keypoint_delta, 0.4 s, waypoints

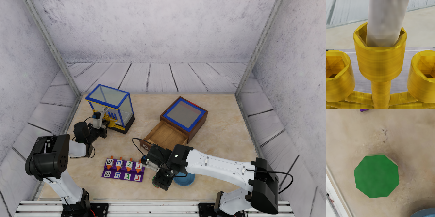R -5 755 257, -23 97 9, 40 1 92, 77. L -322 786 572, 35 28 89, 93 1 -37, 13. Camera 879, 0 76 65, 100 0 0

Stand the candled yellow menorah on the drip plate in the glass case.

R500500500498500496502500504 L510500524488501505512502495
